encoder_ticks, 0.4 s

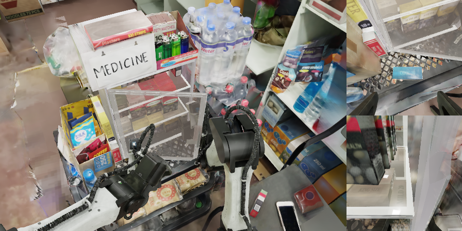R joints -8 116 35 72 -17 -2, 465 -247 78, 97 16 -17, 16 -99 -1, 35. L joints -59 84 55 -26 -33 -37, 264 -26 132, 71 -12 -70, -18 -98 -1, 80. Camera -127 -4 855, 60 -20 -77, -30 -95 1
1952,3373,2442,2865,1852,2022,35,1382,3002,2669,1748,1676,1623,80

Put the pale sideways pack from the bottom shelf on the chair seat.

1934,3310,2389,2860,1849,2019,29,1382,3002,2669,1748,1676,1623,80
